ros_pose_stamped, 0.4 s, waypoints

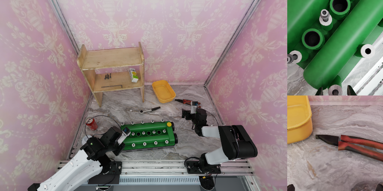R 380 -289 89, 90 3 -44, 2 -100 -2, 95. L 110 200 125, 32 -32 -89, -70 -72 1, 30. Camera -122 66 885, 63 0 -77, 0 -100 0
right_pose: {position: {x: 0.3798, y: -0.2893, z: 0.0888}, orientation: {x: -0.849, y: -0.005, z: -0.529, w: 0.015}}
right_gripper: {position: 0.0948}
left_pose: {position: {x: 0.1101, y: 0.2002, z: 0.1249}, orientation: {x: 0.902, y: -0.364, z: 0.216, w: 0.090}}
left_gripper: {position: 0.0296}

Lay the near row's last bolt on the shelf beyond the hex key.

right_pose: {position: {x: 0.3799, y: -0.2892, z: 0.0889}, orientation: {x: -0.848, y: -0.005, z: -0.529, w: 0.015}}
left_pose: {position: {x: 0.1057, y: 0.2060, z: 0.1191}, orientation: {x: 0.907, y: -0.358, z: 0.205, w: 0.083}}
left_gripper: {position: 0.0299}
